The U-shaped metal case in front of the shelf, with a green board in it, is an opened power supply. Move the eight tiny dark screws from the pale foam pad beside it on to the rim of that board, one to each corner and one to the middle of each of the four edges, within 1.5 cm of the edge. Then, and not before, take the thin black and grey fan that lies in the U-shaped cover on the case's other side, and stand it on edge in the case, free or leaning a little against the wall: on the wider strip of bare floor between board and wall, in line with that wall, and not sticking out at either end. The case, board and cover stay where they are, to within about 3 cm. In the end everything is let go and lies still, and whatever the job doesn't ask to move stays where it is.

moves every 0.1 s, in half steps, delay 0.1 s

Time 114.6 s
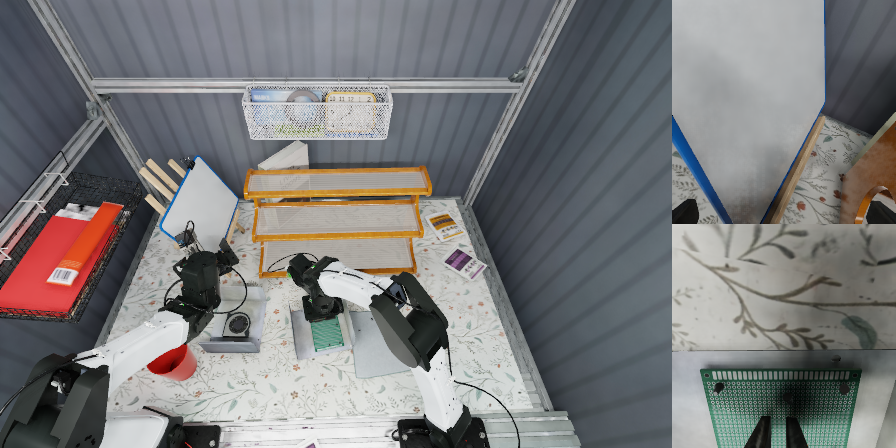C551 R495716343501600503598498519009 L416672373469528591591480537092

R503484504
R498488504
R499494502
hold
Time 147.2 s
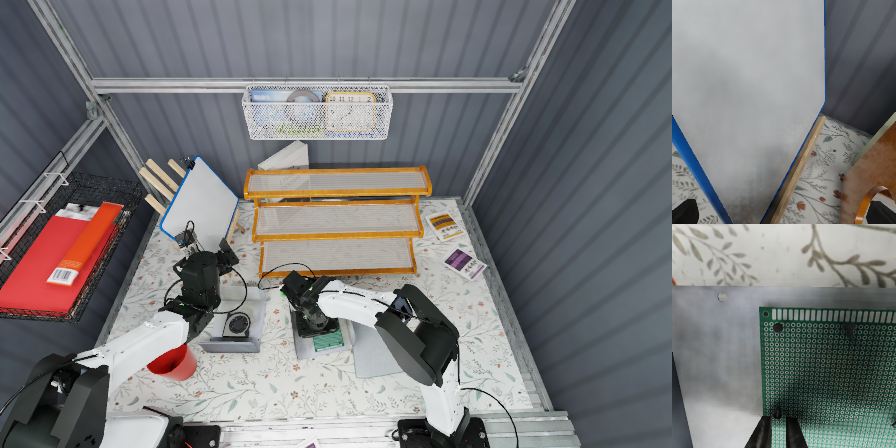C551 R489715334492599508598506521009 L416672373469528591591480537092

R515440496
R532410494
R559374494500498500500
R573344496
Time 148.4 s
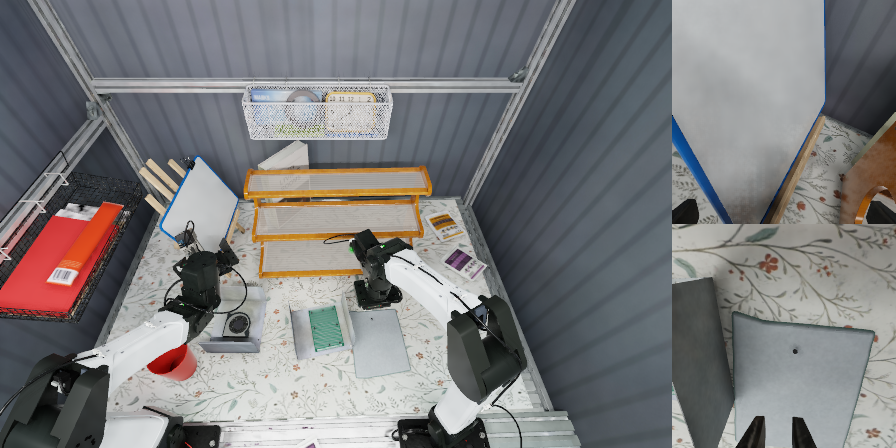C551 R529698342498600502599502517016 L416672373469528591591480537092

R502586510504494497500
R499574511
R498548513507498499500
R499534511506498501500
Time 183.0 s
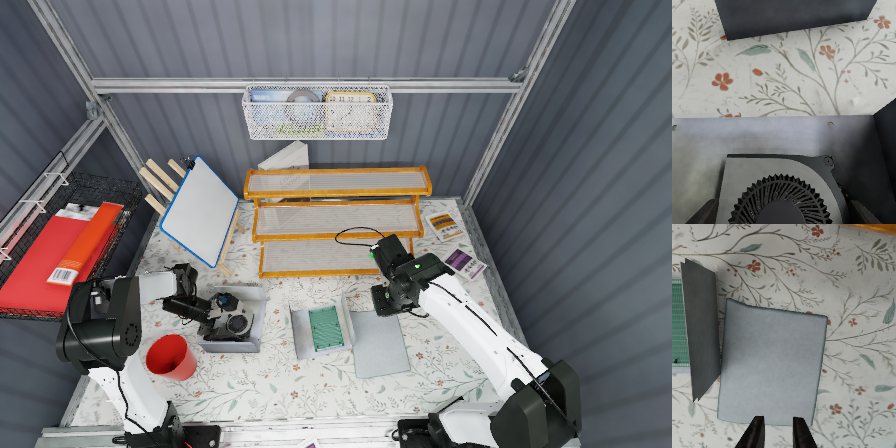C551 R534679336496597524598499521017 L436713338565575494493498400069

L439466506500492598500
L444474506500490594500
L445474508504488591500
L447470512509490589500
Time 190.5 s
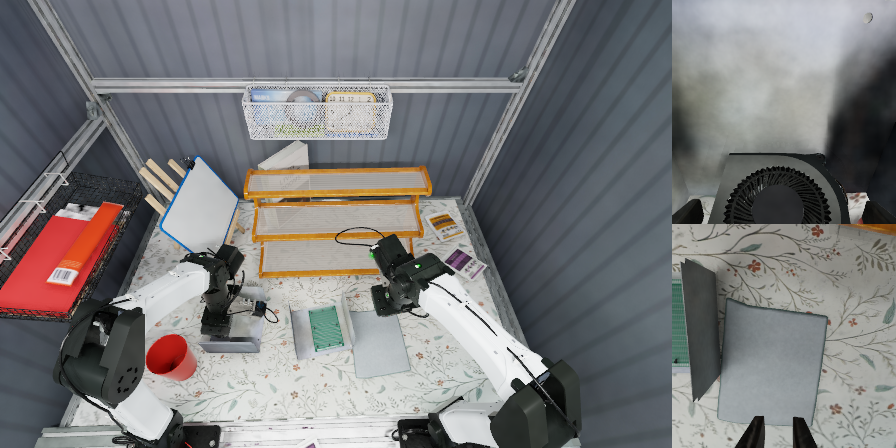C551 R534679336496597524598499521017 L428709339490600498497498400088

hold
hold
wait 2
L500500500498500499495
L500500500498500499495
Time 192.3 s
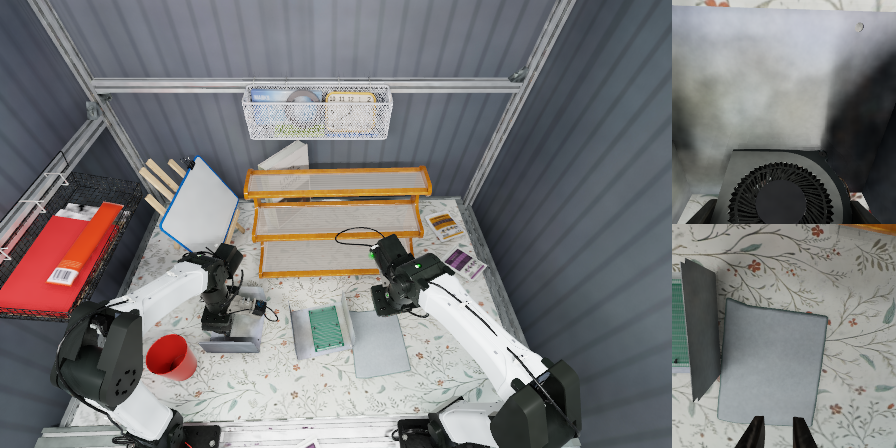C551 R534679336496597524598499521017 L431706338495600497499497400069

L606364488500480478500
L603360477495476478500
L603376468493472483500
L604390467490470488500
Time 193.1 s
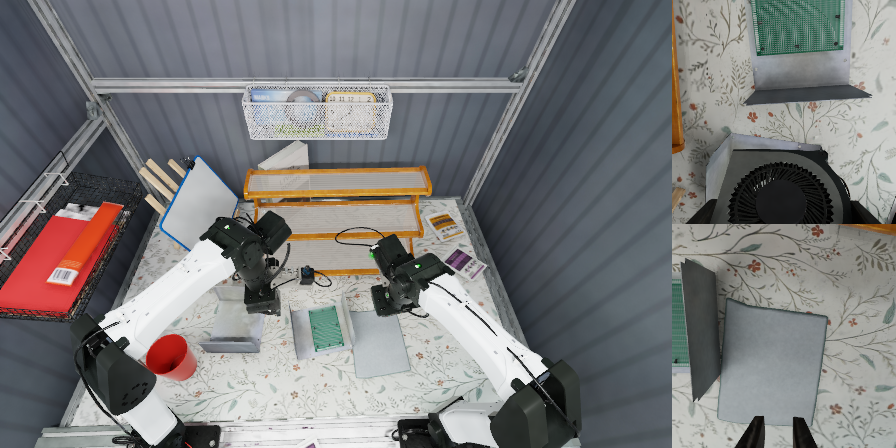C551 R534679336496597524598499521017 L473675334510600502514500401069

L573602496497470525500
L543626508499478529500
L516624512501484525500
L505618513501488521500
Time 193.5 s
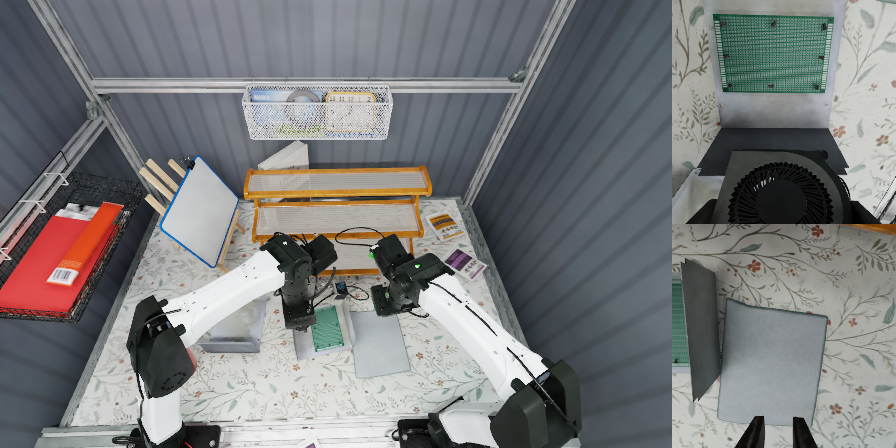C551 R534679336496597524598499521017 L480691331498600497521497402069

L505588513503492513500
L509566513504494506500
L510550512505496503500
L507546508
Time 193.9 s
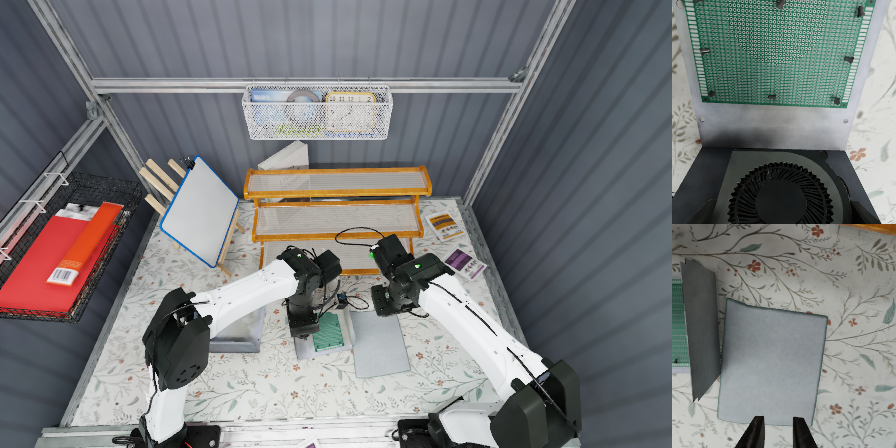C551 R534679336496597524598499521017 L480701332495600496524497403069

L504536506
L504526506502498505500
L504518506502498505500
L503516504502498505500
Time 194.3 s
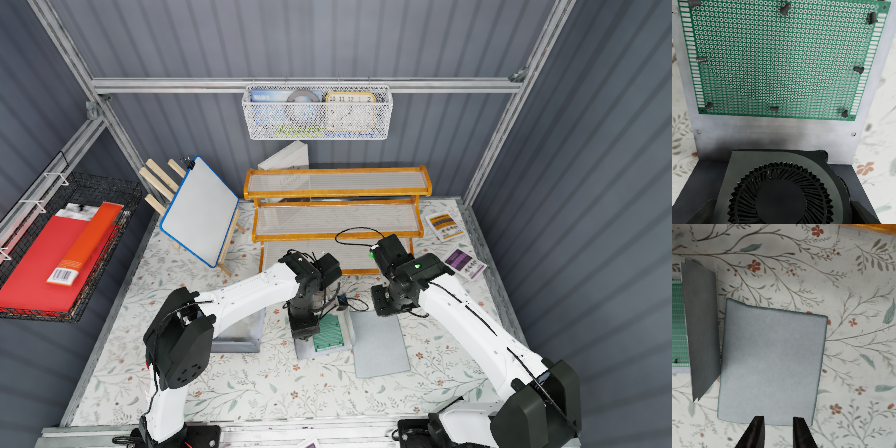C551 R534679336496597524598499521017 L480704332495600496524497403069

L502514505502498505500
L502514505504498506500
L501512503
L503504504
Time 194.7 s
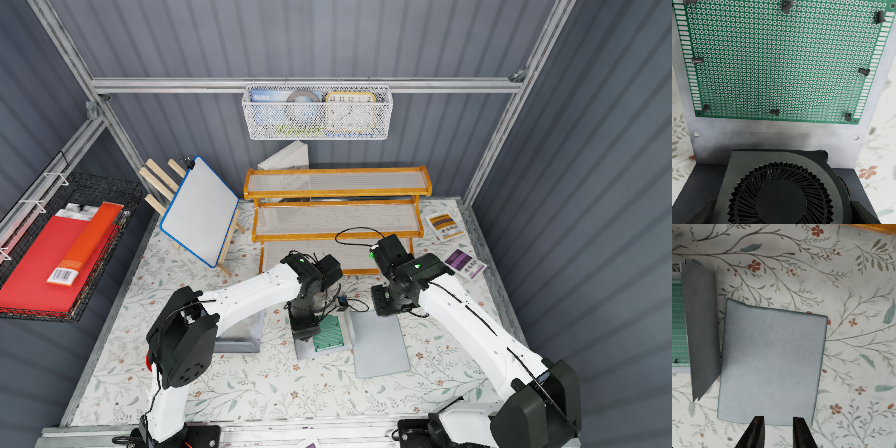C551 R534679336496597524598499521017 L480706332493600496524498403069

L503498504
L503498504
L503498504
L504498502
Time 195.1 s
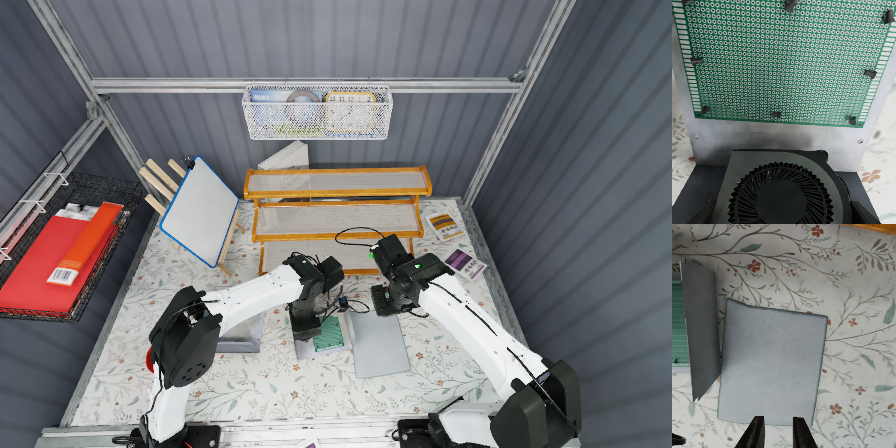C551 R534679336496597524598499521017 L480706333492600497525499403069

L502498501
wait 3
L500502500501506498500
L497506501502510496500
L498510499501510498500
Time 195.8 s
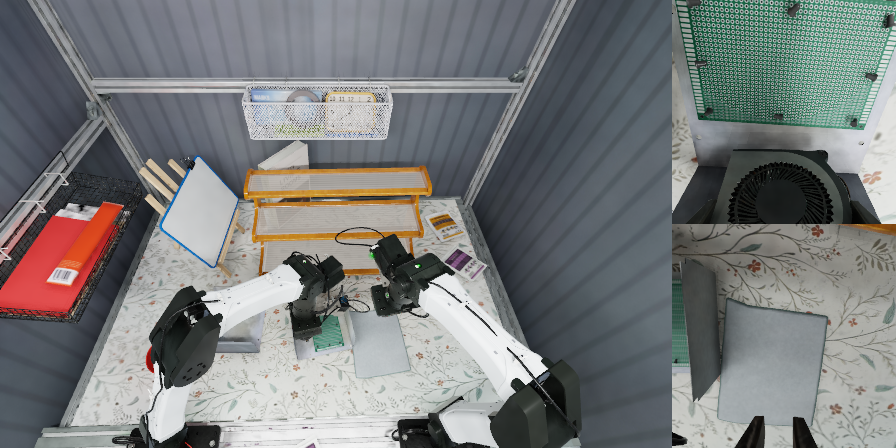C551 R534679336496597524598499521017 L481706333493600498524500403069

L495514497498508499500
L493514496
L492516494
L490516493
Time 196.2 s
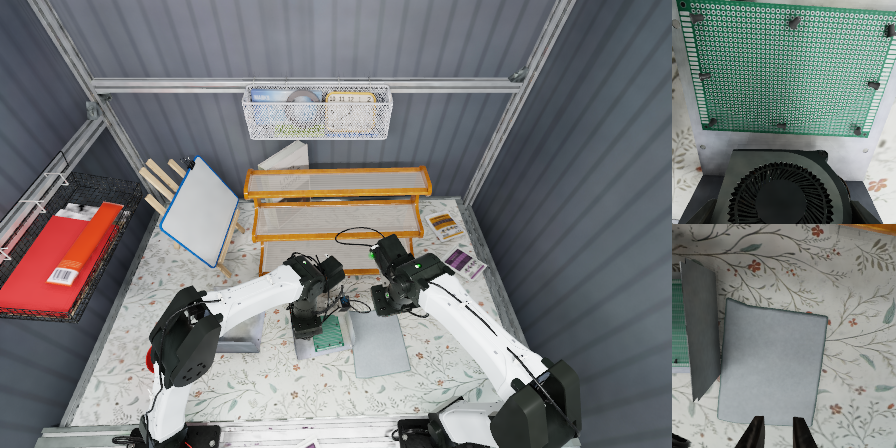C551 R534679336496597524598499521017 L482707334494600499523500403069

L490514493
L490512493
L488512492
L488512492
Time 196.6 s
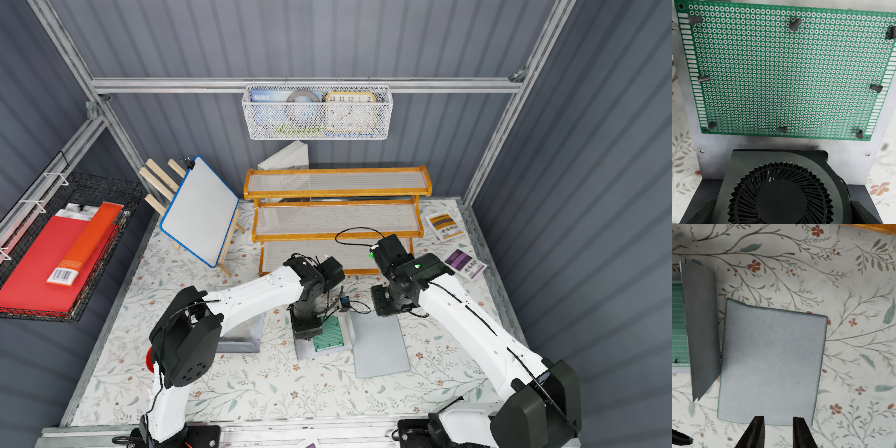C551 R534679336496597524598499521017 L482708334494600499522500403069

L488510492
L489506495
L495502497
L496502498
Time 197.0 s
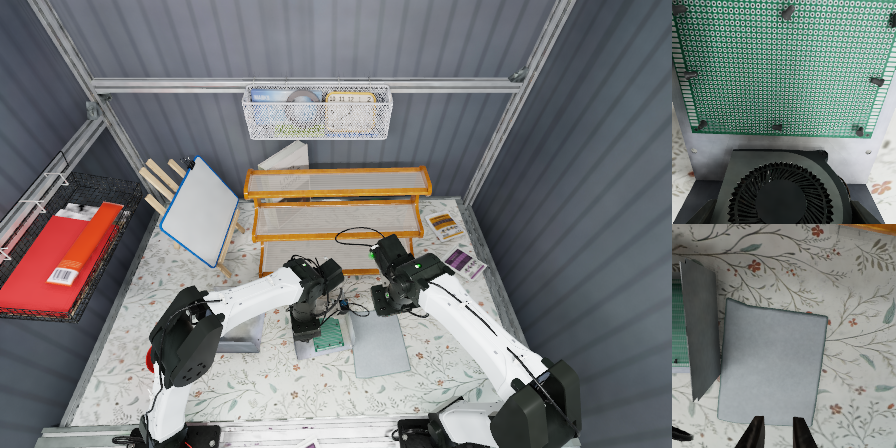C551 R534679336496597524598499521017 L481709333493600498521500402069

L497502496
L497502496
L497500496
L497500496
L496500498500500500522
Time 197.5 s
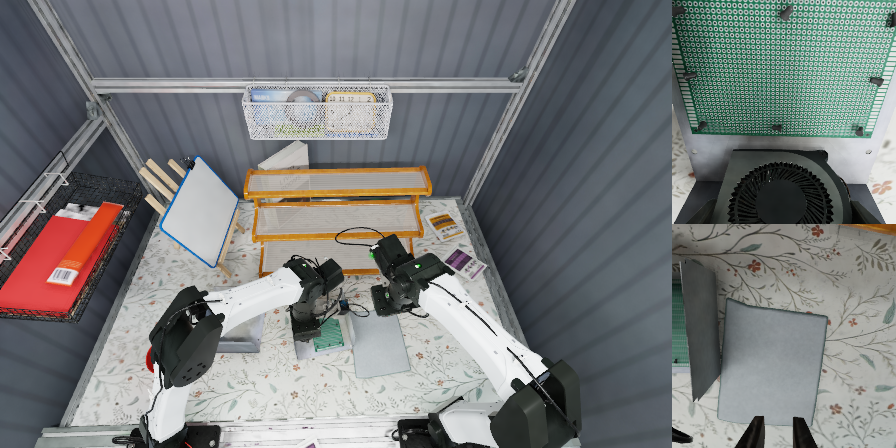C551 R534679336496597524598499521017 L481709333494600498520500402069

L496500498500500500522
L500498500500500500513
L506490505
L508490506
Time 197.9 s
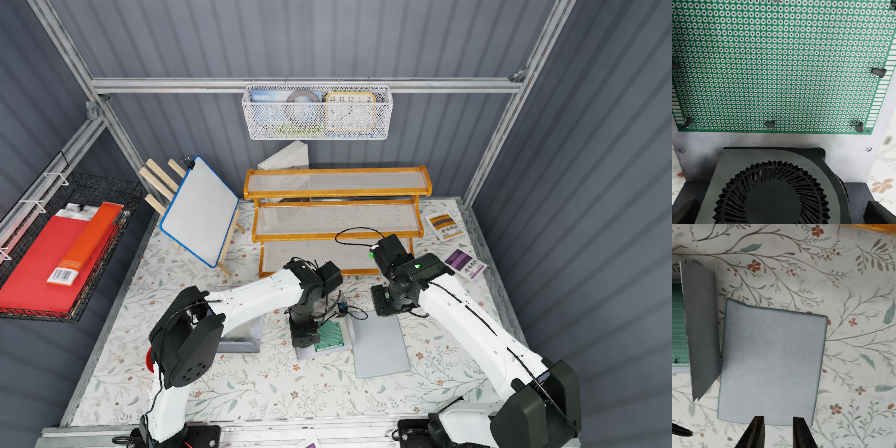C551 R534679336496597524598499521017 L480710332492600497520499402089

L508490506
L508468506
L506446505
L507420499499498497500
L504400491496498496500
L506394487496498485500
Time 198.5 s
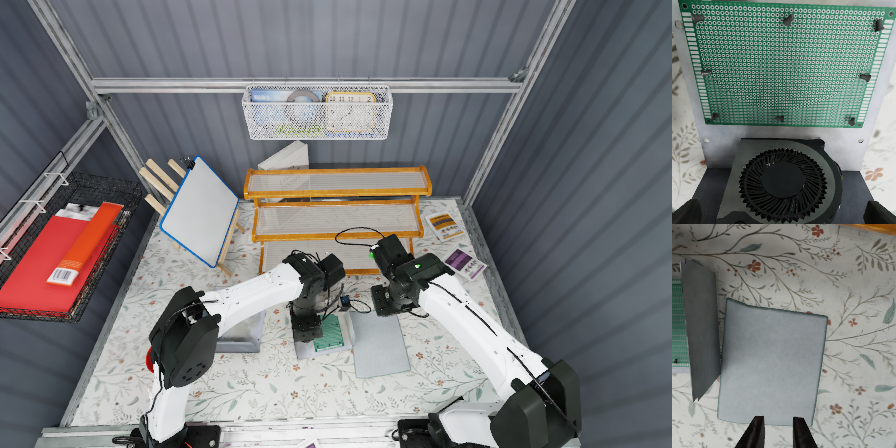C551 R534679336496597524598499521017 L483699334495600499520500402089

L506398483497500474500
L501420485501500476500
L498440499505500480500
L498468504504498488500
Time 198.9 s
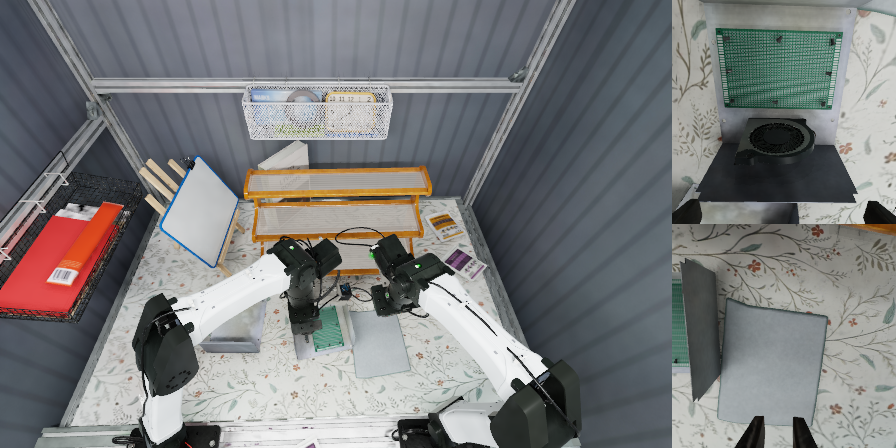C551 R534679336496597524598499521017 L483687333505600501520500402089

L501486503501500494500
L502492501
L502494501
L504494502
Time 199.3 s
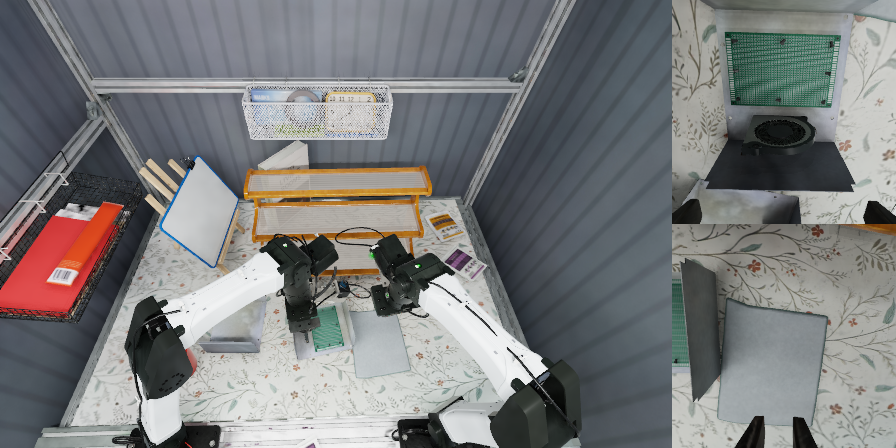C551 R534679336496597524598499521017 L483686333506600501520500402089

L504494502
L504494502
L501494503
L502494501
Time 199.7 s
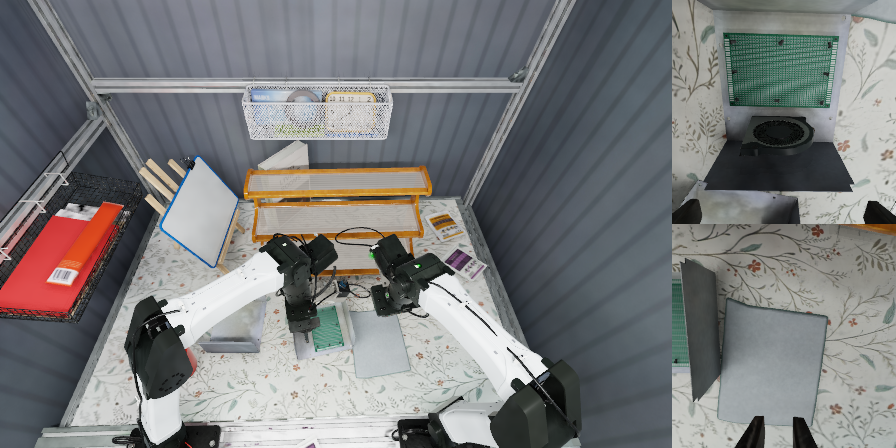C551 R534679336496597524598499521017 L483686333507600501520499402089

L502494501
L502494501
L502496501
hold
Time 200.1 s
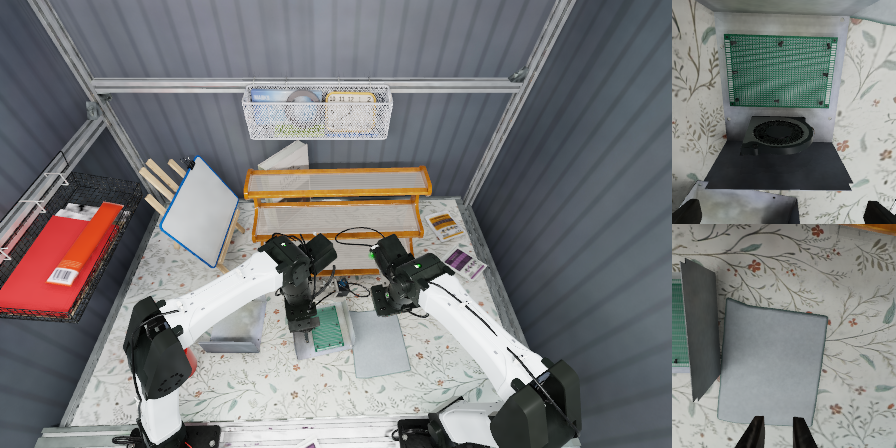C551 R534679336496597524598499521017 L483685333508600501520499402089

hold
hold
hold
hold
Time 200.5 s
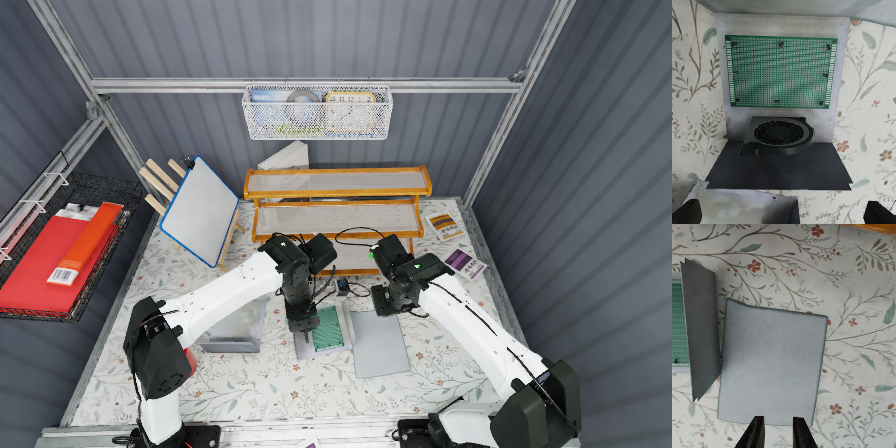C551 R534679336496597524598499521017 L483685333508600501520499402089

hold
hold
hold
hold
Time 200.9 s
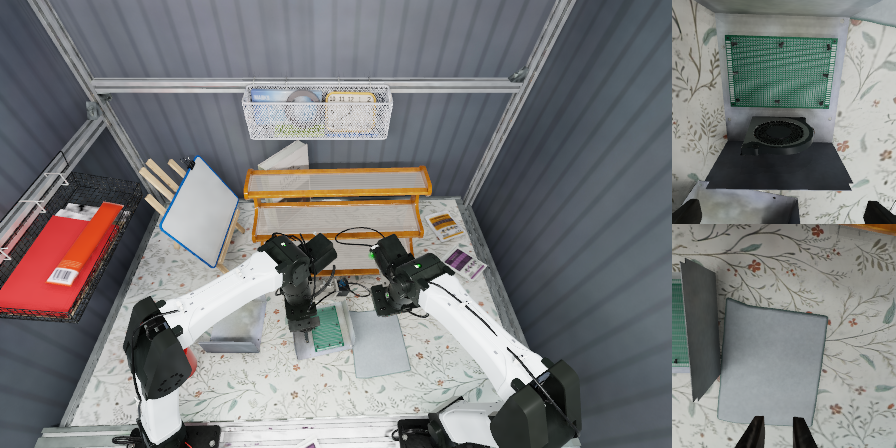C551 R534679336496597524598499521017 L483685333508600501520499402089

hold
hold
hold
hold
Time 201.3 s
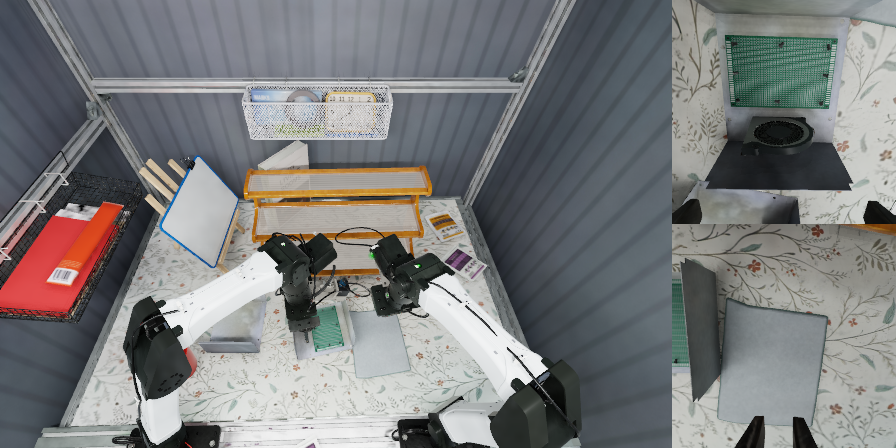C551 R534679336496597524598499521017 L483685333508600501520499402089

done
